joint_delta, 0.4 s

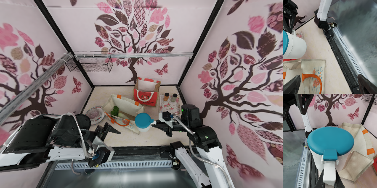R joints 11 40 62 -64 -63 -38, 103 -135 346, 17 94 -30, 98 -18 0, 14. L joints -81 66 101 -83 10 38, 10 66 378, -5 -69 -73, -86 40 -31, 95. Camera -57 -59 799, 64 -2 -77, -3 -100 0

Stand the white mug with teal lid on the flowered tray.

R399472473613590631486 L509512516470505507501
